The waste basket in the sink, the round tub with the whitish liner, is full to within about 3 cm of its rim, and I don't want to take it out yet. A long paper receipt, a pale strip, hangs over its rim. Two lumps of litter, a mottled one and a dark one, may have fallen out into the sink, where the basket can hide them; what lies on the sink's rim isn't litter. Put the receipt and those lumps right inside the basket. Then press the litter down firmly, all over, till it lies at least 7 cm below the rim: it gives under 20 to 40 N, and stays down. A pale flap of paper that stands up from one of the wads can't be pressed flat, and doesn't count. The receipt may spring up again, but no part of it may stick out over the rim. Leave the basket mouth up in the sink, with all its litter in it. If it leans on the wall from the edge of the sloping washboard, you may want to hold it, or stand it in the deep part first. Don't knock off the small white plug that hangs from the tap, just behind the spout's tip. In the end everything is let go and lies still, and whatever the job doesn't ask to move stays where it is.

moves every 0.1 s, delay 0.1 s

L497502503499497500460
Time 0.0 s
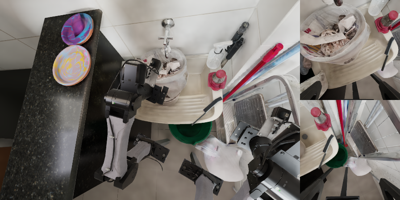C570 R558641254523588541589497455092 L471641300522588543589501454092

L495504506498494500460
L487509515496485501471
L479513523494477502491
L471517531493468503495
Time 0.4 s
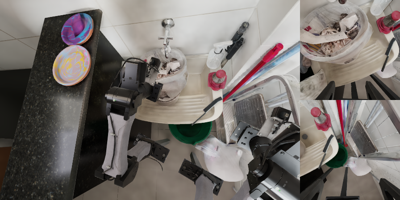C570 R558641254523588541589497455092 L469644303517590540592499462045

L466517536493462503500
L464515539494459504500
L462514540494457504500
L462517538494457504500
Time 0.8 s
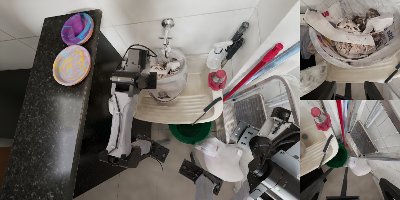C570 R558641254523588541589497455092 L459652314500594533600501497045

L461521534493457505500
L465522525493461505500
L469521519493466505500
L475514509494474504500
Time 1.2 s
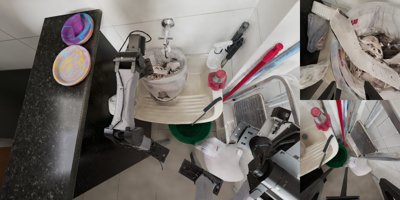C570 R558641254523588541589497455092 L450661326486596524594505534045

L480508503495480503500
L486502497496487503500
L490499494497492503500
L492498492497495503500
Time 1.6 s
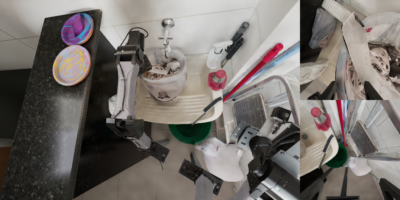C570 R558641254523588541589497455092 L447663329482596521588506546045

L492498492496496503500
L493498492496497502500
L493499492496497502500
L494500494497498502500
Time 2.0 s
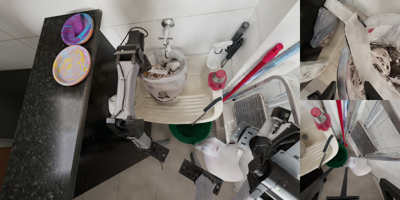C570 R558641254523588541589497455092 L446662328481596520587507548045

L495501495497499502500
L497501498
hold
hold
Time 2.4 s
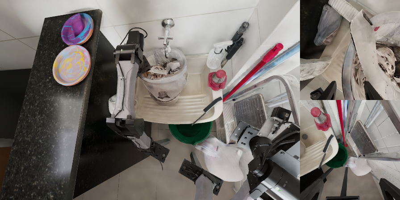C570 R558641254523588541589497455092 L445663327479596517587510549045

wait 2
L500502501500500499500
L500505501498500498500
L498514501495499496500
L497522501492499494500
